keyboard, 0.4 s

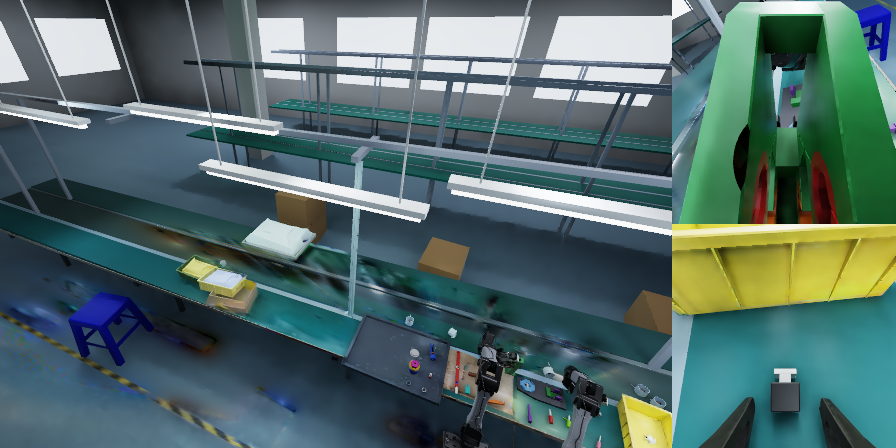R 1365 1733 868, 65 58 -50, -61 0 -79, 53. L 970 1589 1040, 90 40 -19, -33 31 -89, 27. Camera 1754, 0 54 84, 100 0 0

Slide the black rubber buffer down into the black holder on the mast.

L> x27
